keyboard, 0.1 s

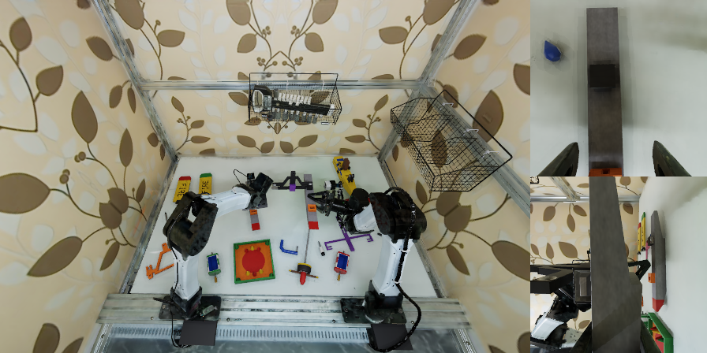R 168 747 502, -94 1 35, 1 100 -2, 28. L -66 812 531, -5 86 50, 99 -2 14, 60. Camera 871, -2 77 64, 100 2 0

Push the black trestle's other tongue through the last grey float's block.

R> x28
